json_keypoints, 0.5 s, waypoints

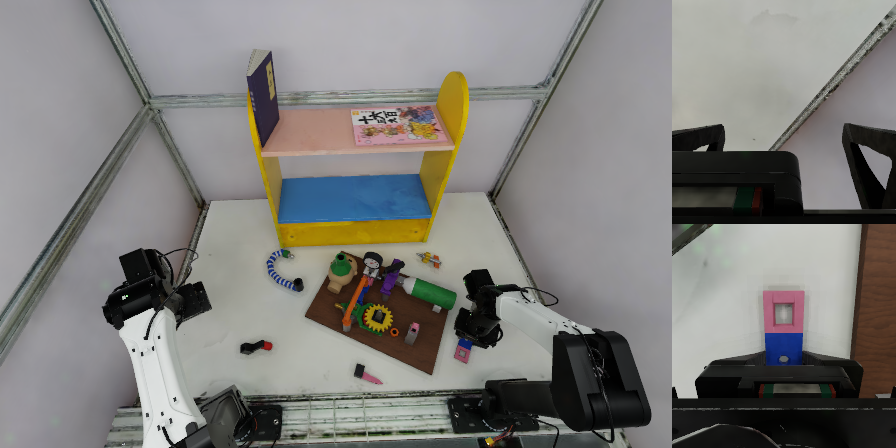R 183 -299 13, 1 -1 -100, 51 86 0, 34. L 197 415 220, 36 21 -91, -47 88 2, 87. Camera -118 62 877, 65 -1 -76, -3 -100 -2
{"right": {"points": [181.6, -297.6, 133.4, 168.8, -321.9, 13.6, 196.4, -275.6, 13.4]}, "left": {"points": [153.7, 389.4, 328.7, 171.3, 462.0, 220.7, 222.0, 367.8, 218.6]}}

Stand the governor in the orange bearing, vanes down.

{"right": {"points": [182.1, -297.9, 175.0, 171.3, -316.8, 55.2, 192.9, -280.3, 54.9]}, "left": {"points": [154.7, 390.4, 329.3, 171.9, 461.8, 220.6, 221.6, 367.9, 218.7]}}
